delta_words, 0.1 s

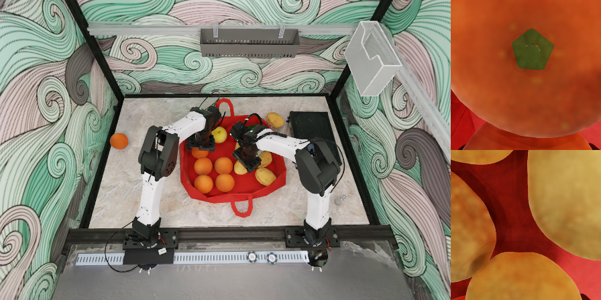R 87 900 496, -10 99 9, 66 13 -74, 64. L -109 904 571, -17 98 6, 99 17 3, 73. Camera 949, 1 84 54, 100 -1 0

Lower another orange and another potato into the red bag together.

R right 3 down 12 near 4 tipnear 1 tipright 1 open 10 L left 1 down 4 tipaway 1 ccw 1 open 11
